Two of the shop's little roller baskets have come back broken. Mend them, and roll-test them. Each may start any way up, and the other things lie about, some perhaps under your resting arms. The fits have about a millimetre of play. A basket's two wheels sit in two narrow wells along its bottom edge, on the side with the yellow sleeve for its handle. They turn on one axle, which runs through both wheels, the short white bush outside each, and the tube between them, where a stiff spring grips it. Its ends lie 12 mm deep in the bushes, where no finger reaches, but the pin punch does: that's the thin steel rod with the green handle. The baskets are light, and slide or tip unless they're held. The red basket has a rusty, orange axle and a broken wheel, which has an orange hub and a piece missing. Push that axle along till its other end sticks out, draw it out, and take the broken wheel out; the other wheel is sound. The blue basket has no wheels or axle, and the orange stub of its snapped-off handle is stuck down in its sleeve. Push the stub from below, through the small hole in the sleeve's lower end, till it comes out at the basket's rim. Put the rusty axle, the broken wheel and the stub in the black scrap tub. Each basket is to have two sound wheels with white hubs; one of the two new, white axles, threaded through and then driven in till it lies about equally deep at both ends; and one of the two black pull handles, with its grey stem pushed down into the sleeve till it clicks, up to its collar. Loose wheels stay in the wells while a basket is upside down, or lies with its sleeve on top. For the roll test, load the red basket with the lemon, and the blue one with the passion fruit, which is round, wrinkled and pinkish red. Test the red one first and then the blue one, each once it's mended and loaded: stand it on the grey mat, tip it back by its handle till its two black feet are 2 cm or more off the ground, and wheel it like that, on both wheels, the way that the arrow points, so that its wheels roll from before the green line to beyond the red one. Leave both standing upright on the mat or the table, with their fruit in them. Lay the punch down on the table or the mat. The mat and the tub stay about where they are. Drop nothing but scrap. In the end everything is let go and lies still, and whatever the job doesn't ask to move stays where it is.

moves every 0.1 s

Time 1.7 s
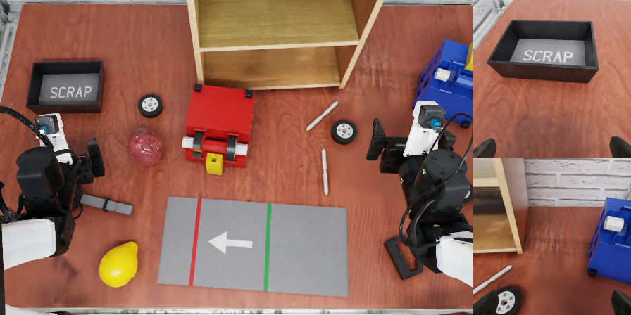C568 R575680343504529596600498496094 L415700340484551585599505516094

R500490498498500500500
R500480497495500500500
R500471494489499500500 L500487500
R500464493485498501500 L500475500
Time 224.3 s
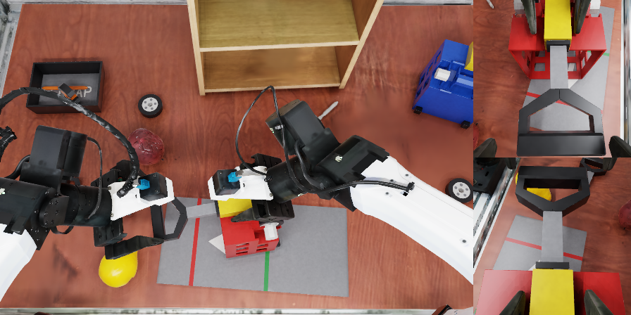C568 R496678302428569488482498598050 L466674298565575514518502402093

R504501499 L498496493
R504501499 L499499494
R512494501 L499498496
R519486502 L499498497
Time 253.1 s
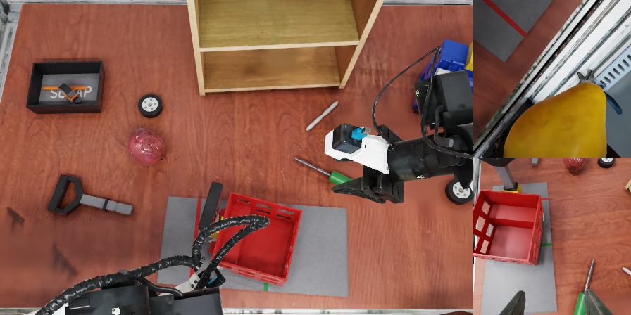C568 R538664312432572511518502598050 L471677253500600500561500421065

R508490532500529498500 L523484498501525500490
R508489532501529498500 L525486505501526499490
R509488533502529498500 L528487509501528499490
R507486533502529498500 L531489518501528499490
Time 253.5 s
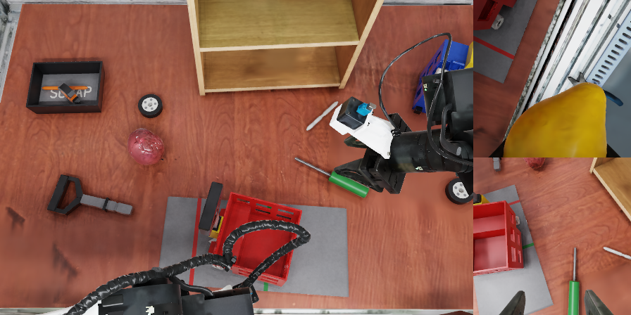C568 R540662318438574525541504591050 L478674254499600500542500409065

R506484533503528499500 L534491525501528498490
R504484528505521499500 L524493520501521498490
R504480528507520500500 L524494521501520498490
R504477529508520500500 L527494525501520497490
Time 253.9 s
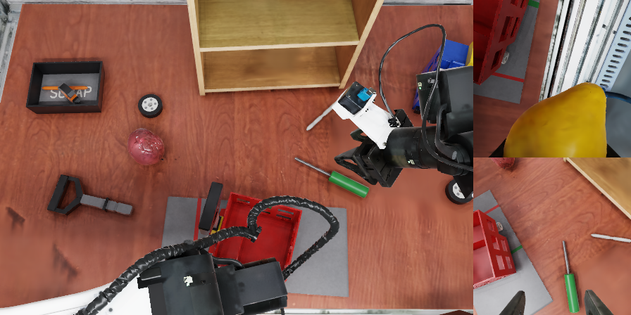C568 R542663323448578534561506579050 L487673261498600500519500402065

R503474530509519500500 L530495529501519497490
R503473531509519500500 L530497532501519497490
R503473531509519500500 L530498533501520497490
R503475531508519500500 L532497536502520497490
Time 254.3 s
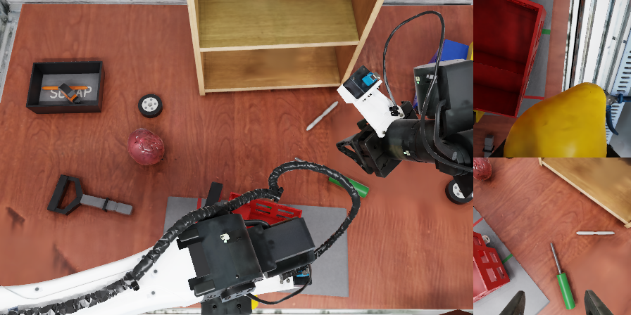C568 R544659327456579543573504568050 L496674271498600500502500400065

R501479527508515500500 L524497527501515497490
R501481528507515500500 L523498526501514497490
R501483527507514500500 L521497526501513497490
R501483528507514500500 L523497528501512497490
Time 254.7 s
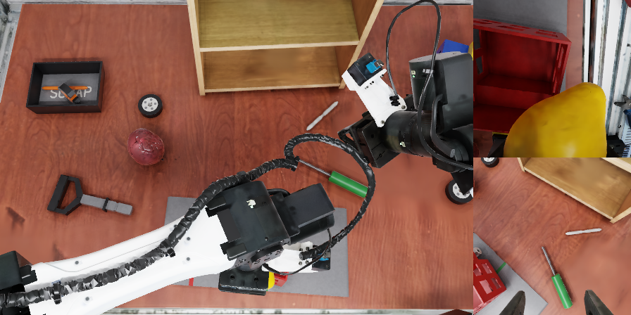C568 R545657330463580548581503558050 L503674280499600500490500401065

R501483526507513501500 L520499525501511498490
R500483524508511501500 L515498518500510499490
R499483523508510501500 L512497514500508499490
R498483522508508501500 L509497513500506499490
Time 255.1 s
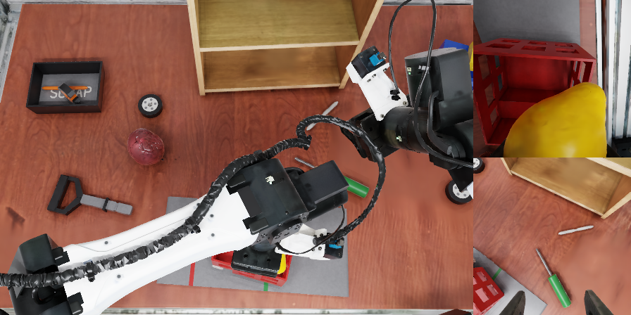C568 R546657332468580551586502551050 L508675286499600500481500402065

R497482522508507501500 L508497511500505499490
R498483521508507501500 L507497510500504499490
R497484520508506501500 L507497510500504499490
R497484520507506501500 L507497510500503499490
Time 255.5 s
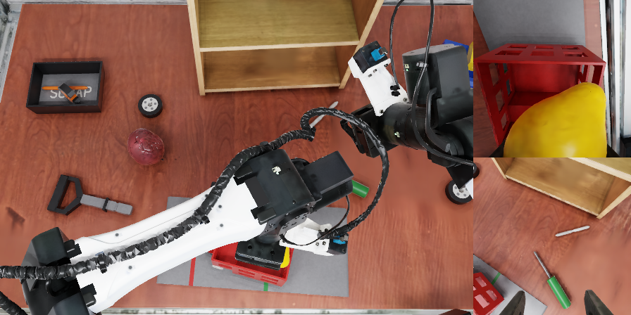C568 R546656333471580552588502547050 L509675289499600500476500403065

R497484520507505501500 L507498510500503499490
R497484519507505501500 L506498508
R497486516507504501500 L504497505
R496487515507503501500 L503496504
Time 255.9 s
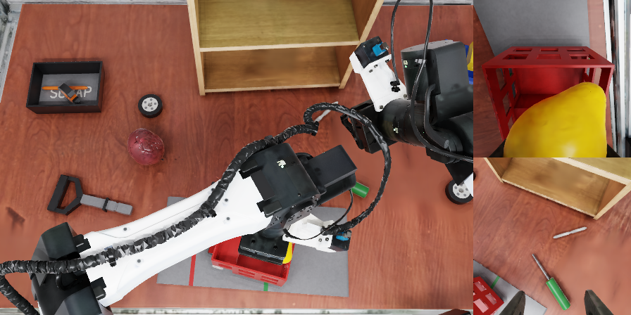C568 R546655334472580553590502544050 L511676290499600500474500403065

R496487515507502501500 L503496503
R496487515507502501500 L503497503
R496488514507502501500 L502497503
R497490511506501501500 L502497503
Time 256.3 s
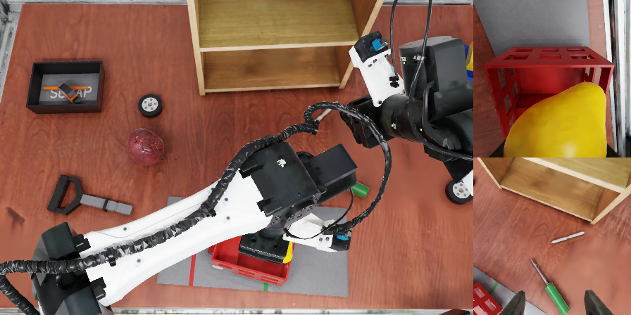C568 R546654337473578556590500543050 L511675291499600500474500403065

R498493507504501501500 L502498502
R500496504 L502499501
R500498502
hold
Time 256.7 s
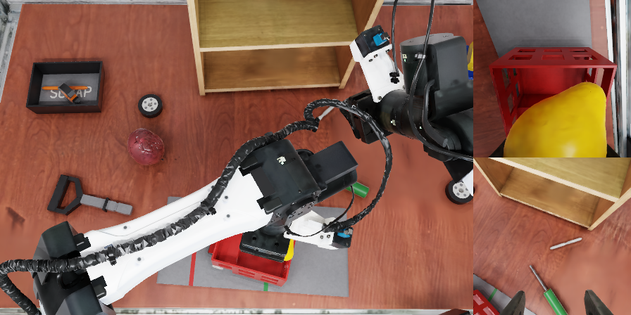C568 R545652338473576559591500542050 L511675291500600501474501403065

hold
hold
L500511500
L500523500
L500535500
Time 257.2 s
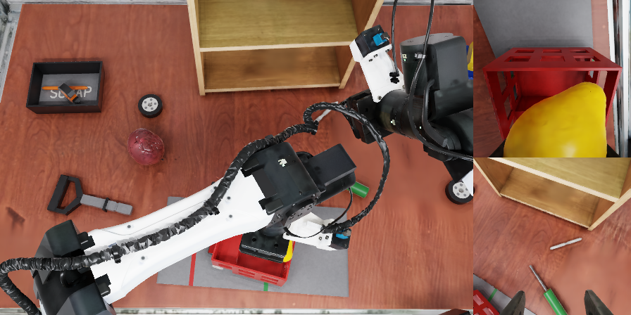C568 R545652338473576559591500542050 L510679291498600500474499403065

L502539500
L505534502501501496490
L507529503502501495490
L507525503502500495490
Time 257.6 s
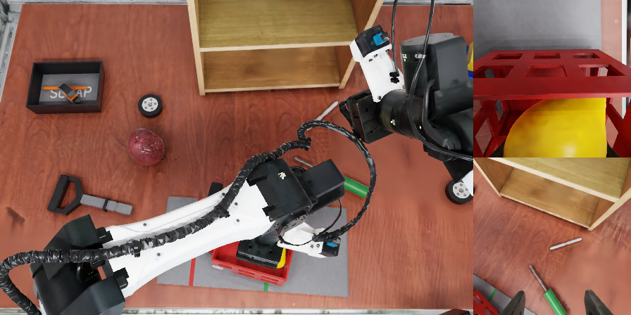C568 R545652338473576559591500542050 L510690291497600499474498403065

L507515502502500496490
L506513502501500497490
L504513501
L501516499
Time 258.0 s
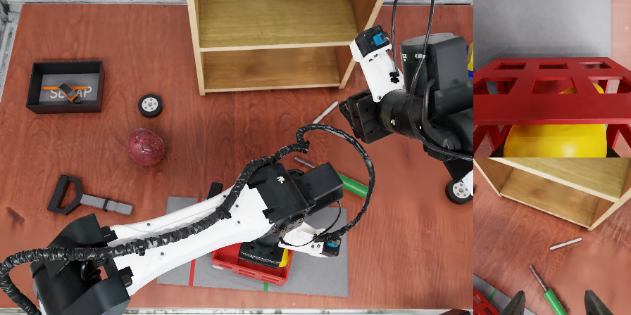C568 R545652338473576559591500542050 L511693291500600500474500403065

L501517499
L501516499
L501514499
L500514499
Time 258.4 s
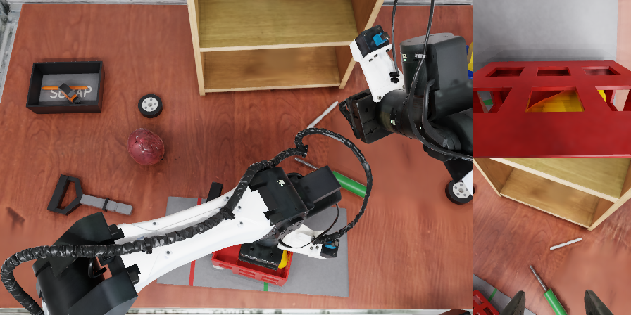C568 R545652338473576559591500542050 L511697291500600500474500403065

L500513499
L500510499
L500508499
L500506498
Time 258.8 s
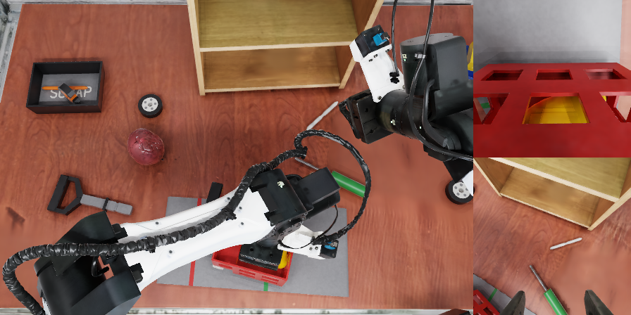C568 R545652338473576559591500542050 L511698291500600500474500403065

L500506498
L500506498
L500504499
L500502499
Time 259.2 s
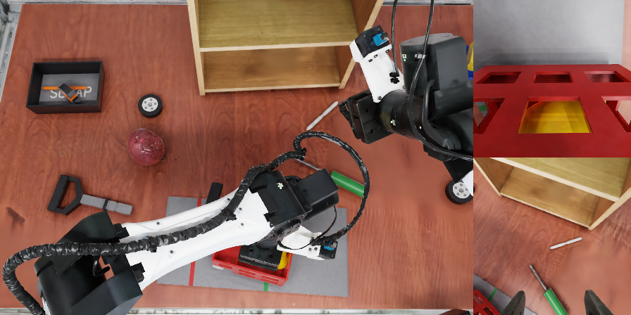C568 R545652338473576559591500542050 L511699291500600500474501403065

hold
hold
hold
hold
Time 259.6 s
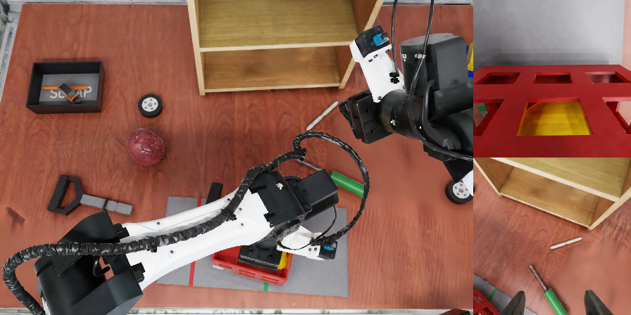C568 R545652338473576559591500542050 L511700291500600500474501403065

L500500499500500500514
L500500499500500500509
L500500499500500500508
hold
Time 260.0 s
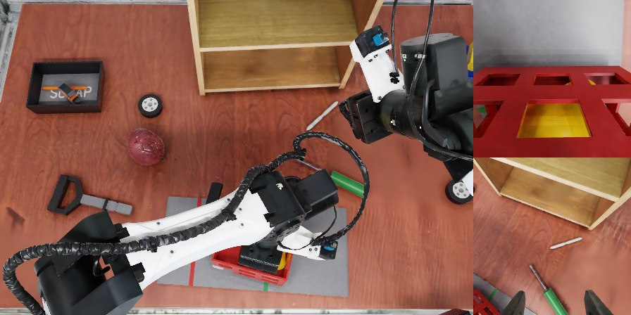C568 R545652338473576559591500542050 L511700291501600500474500403074

hold
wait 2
L499489500
L499479500
L499460501
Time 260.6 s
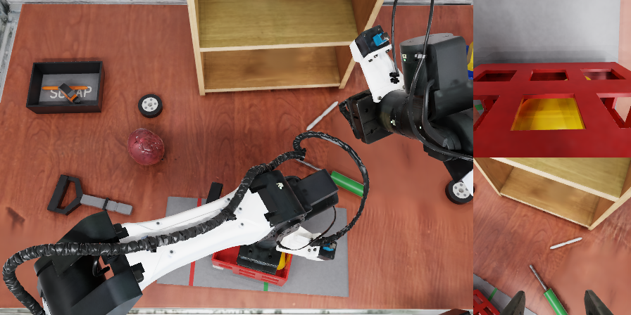C568 R545652338473576559591500542050 L511698291499600499474499403074

L501444502
L499433501
L494431498
L487435495502493497500
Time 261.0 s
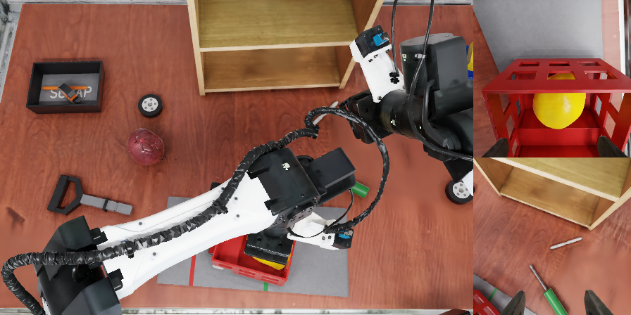C568 R545652338473576559591500542050 L514683293502600501474501403074

L481441494503486495500
L478448494504481492500
L481449497505477489500
L483454500507475487471
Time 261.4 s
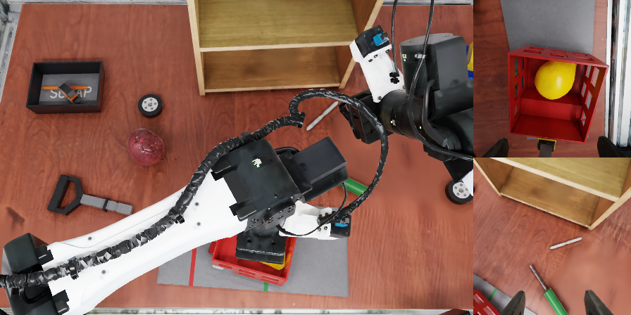C568 R545652338473576559591500542050 L510669291508600504487505401074

L482461501507474488471
L483467502507474488485
L487468505508474487500
L488470507509474486500
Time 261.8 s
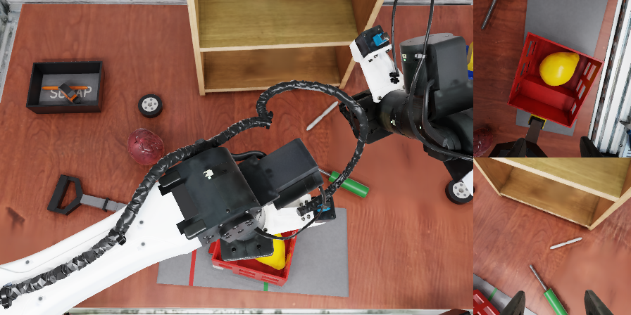C568 R545652338473576559591500542050 L504659289517598512514509401045

L490471507510473485500
L490473507510473485500
L490473508510473484500
L491474508511473484500
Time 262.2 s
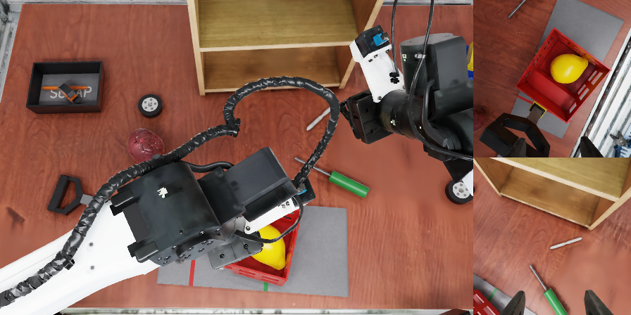C568 R545652338473576559591500542050 L499654289522595522538512408045

L492476507511473484500
L492478507511473484500
L492480508511473483500
L491481509512473483500
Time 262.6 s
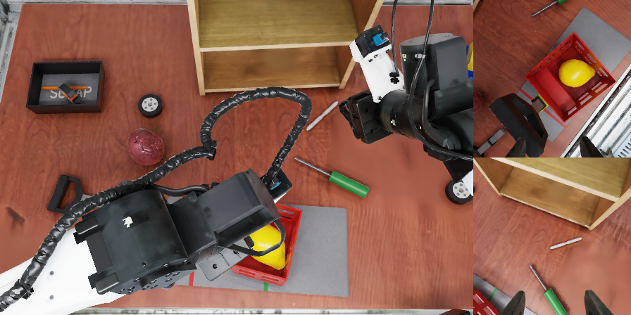C568 R545652338473576559591500542050 L495652288525591534559513421045

L491482510512473482500
L492483510512472482500
L492485511512472482500
L491488511512472482500
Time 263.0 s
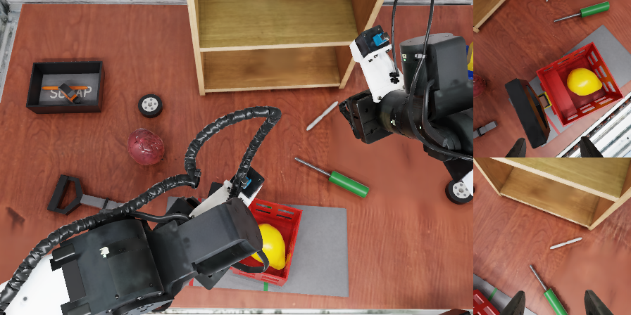C568 R545652338473576559591500542050 L491653288525586545577511437045

L490490511513472482500
L491491511512474483500
L494490511512477484500
L495490511511480485500
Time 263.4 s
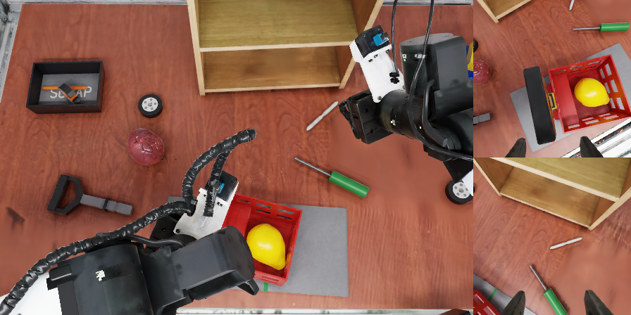C568 R545652338473576559591500542050 L488655288522580555589507455045

L496490510510483487500
L496490510510485487500
L496490509509486488500
L496491508509487489500
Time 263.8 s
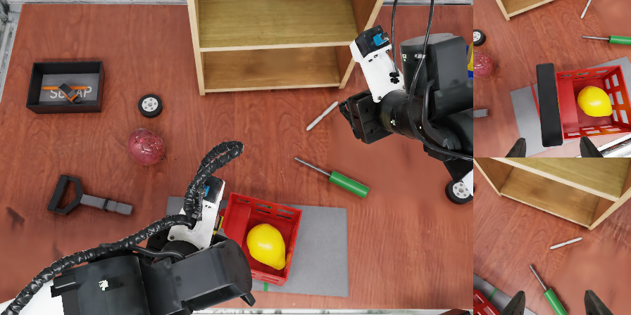C568 R545652338473576559591500542050 L486658288520577561594503466045

L498488508508490491500
L499486508508492492500
L500485508507494493500
L500485507507496494500
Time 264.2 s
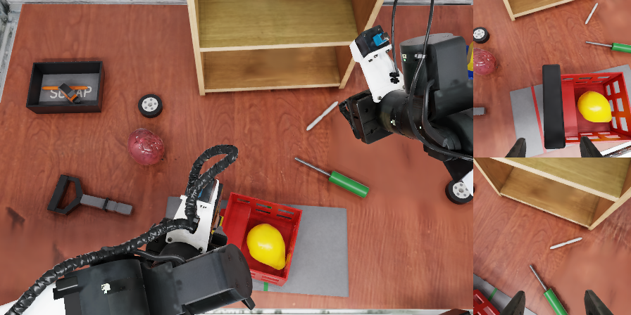C568 R545652338473576559591500542050 L486658289519576563596500471045

L500486506507497495500
L499486506507497496500
L499488505506497496500
L499492504504498498500
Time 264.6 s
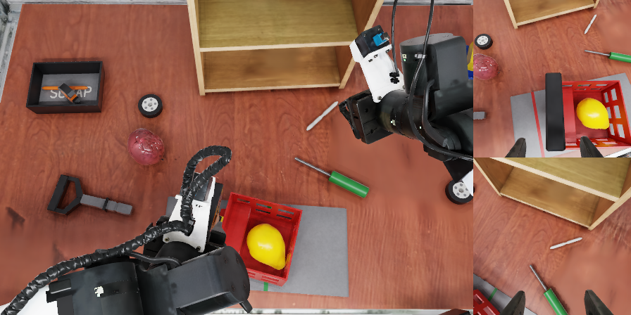C568 R545652338473576559591500542050 L486655290520572567596498473045

L500496502
hold
hold
hold
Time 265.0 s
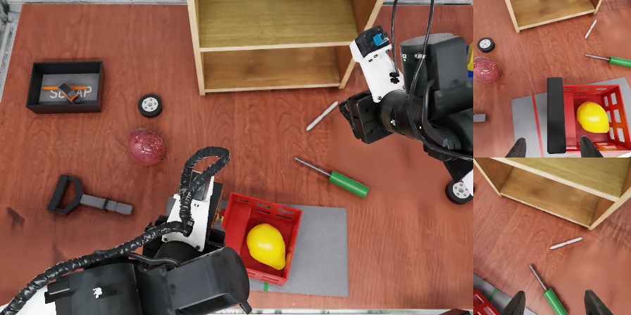C568 R545652338473576559591500542050 L486654290520570568597498474045

hold
L502503503
L503506506
L504510509
L505514510499501502500
L505514510498501503500
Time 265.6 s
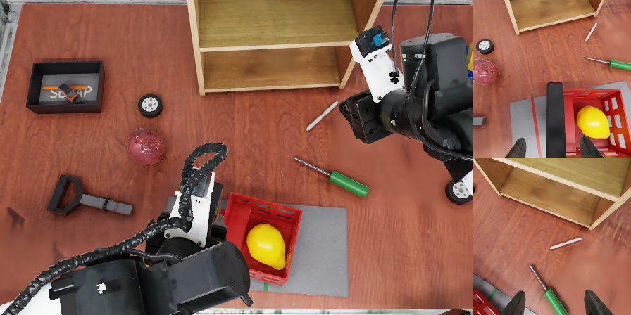C568 R545652338473576559591500542050 L487656292520569569597497475045

L506514508498502503500
L506513507498502503500
L506514506497503503500
L506513506497503502500
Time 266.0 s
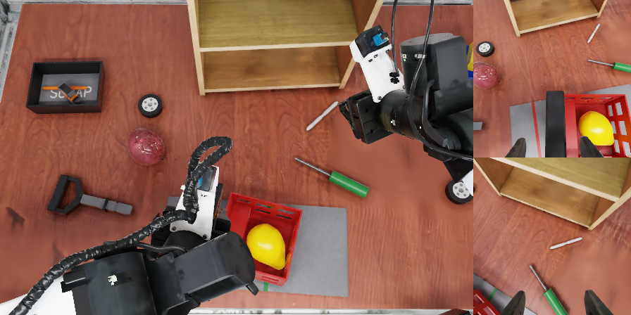C568 R545652338473576559591500542050 L488658295518569570597499476045

L506514505497503502500
L505513504497503502500
L505511502497503502500
L504509501497502502500
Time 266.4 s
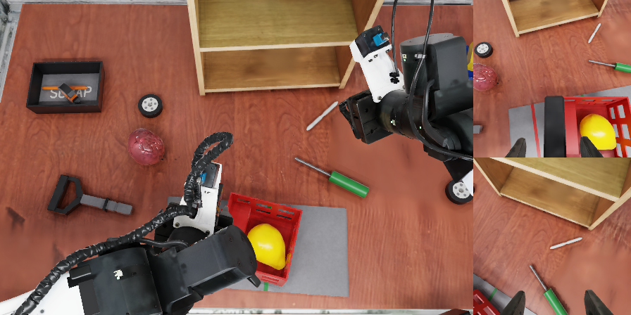C568 R545652338473576559591500542050 L488659296519569570597499475045

L503509500497502502500
L503509499497502502500
L503508499497502501500
L502507499497502501500
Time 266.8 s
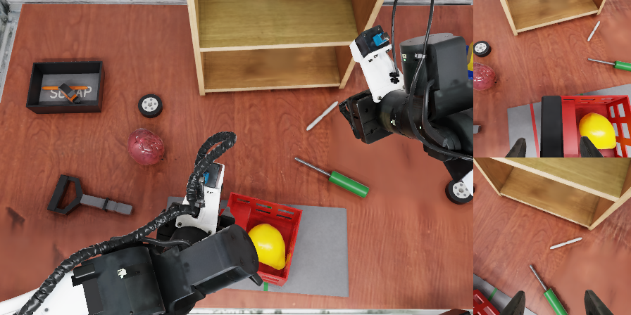C568 R545652338473576559591500542050 L489660296519570569597500474045

L501505500
L501502500
L500501499
hold
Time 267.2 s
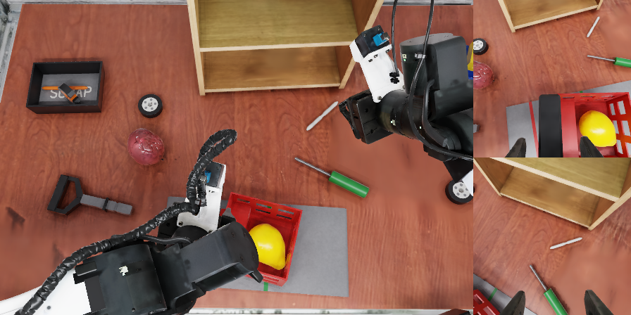C568 R545652338473576559591500542050 L489661296519571567596500473045

hold
hold
hold
L500499500500500500460
L500500500500500500460
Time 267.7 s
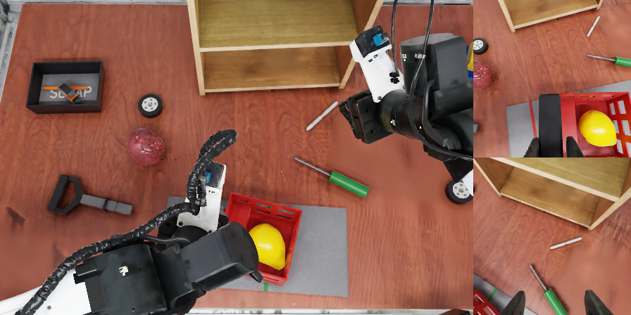C568 R545652338473576559591500542050 L489661296519572567596500473020

L500499500500500500478
L500499500500500500484
L500499500500500500484
L500499500500500500484
L500487500
L499474500
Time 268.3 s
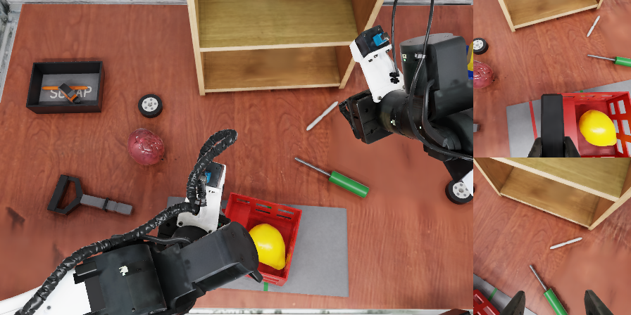C568 R545652338473576559591500542050 L489661296519572567596500473018

L503452499500499500490
L507435500501498499490
L520439498503494497490
L531450496504491494490
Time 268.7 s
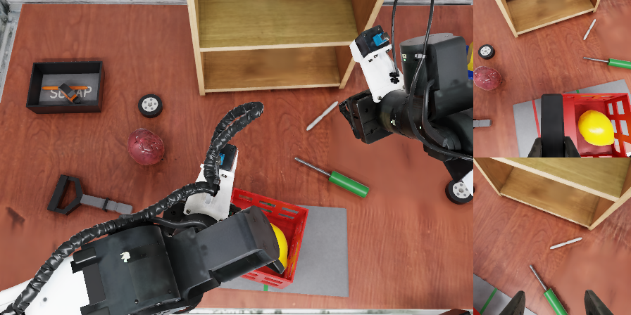C568 R545652338473576559591500542050 L493647295516575564596503472018

L537467493504488495490
L535485495504486496490
L528491499506485496490
L521492502507485494490
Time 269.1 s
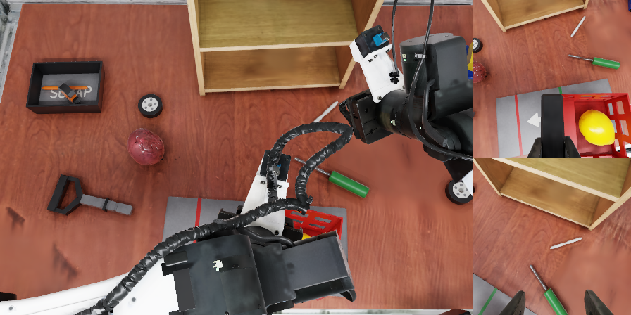C568 R545652338473576559591500542050 L507649291510577562598505478018

L516488504508486494490
L512483506509488493490
L509483506509490493490
L506484506509492493490
